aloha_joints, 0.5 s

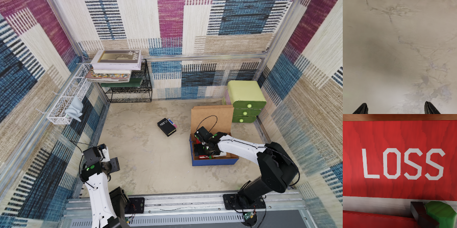R joints 37 90 53 -40 8 35, 259 -143 48, 25 1 -97, 2 -100 -1, 93. L joints 31 45 34 -52 7 12, 178 384 102, 43 11 -90, 29 -96 2, 61. Camera -109 46 883, 63 0 -78, -3 -100 -3
[0.542, 0.793, 0.588, -0.905, 0.130, 0.209, 0.65, 0.648, 1.574, 0.927, -0.701, 0.145, 0.615, 0.99]

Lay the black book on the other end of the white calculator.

[0.547, 0.774, 0.587, -0.902, 0.113, 0.213, 0.64, 0.649, 1.494, 1.107, -0.954, 0.139, 0.625, 0.99]
